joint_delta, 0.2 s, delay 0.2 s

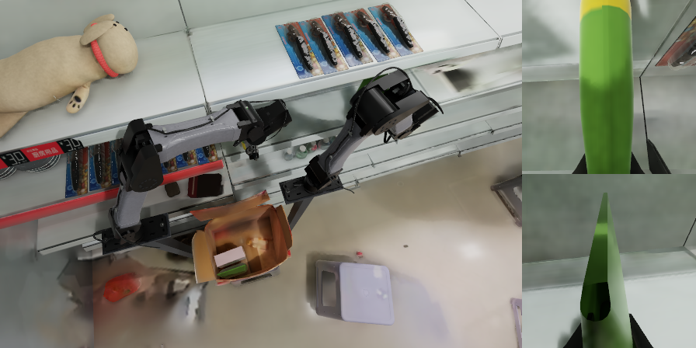R joints -78 102 43 19 -67 -37, 230 -618 119, 96 -11 -24, -12 -99 -3, 28. L joints -76 125 110 -59 -47 112, 237 -130 157, 76 0 -65, 2 100 3, 17. Camera -233 -52 816, 37 -10 -92, -27 -96 0

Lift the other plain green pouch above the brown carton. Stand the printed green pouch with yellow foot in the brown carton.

R446469519356447391472 L465492534420493445483
